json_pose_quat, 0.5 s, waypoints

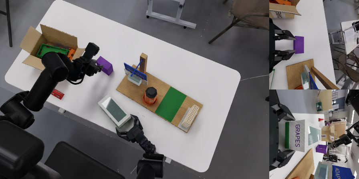R 381 -137 13, 31 91 -28, 95 -32 1, 92. L 550 102 134, 57 -9 -82, -15 -99 0, 35. Camera 188 -314 1340, 27 15 -95, 49 -87 0
{"right": {"position": [0.381, -0.137, 0.013], "rotation": [0.348, -0.647, -0.470, -0.489], "gripper": 0.092}, "left": {"position": [0.550, 0.102, 0.134], "rotation": [0.022, 0.951, -0.074, 0.299], "gripper": 0.035}}

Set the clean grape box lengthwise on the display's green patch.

{"right": {"gripper": 0.042}, "left": {"position": [0.559, 0.101, 0.122], "rotation": [0.023, 0.951, -0.075, 0.299], "gripper": 0.089}}
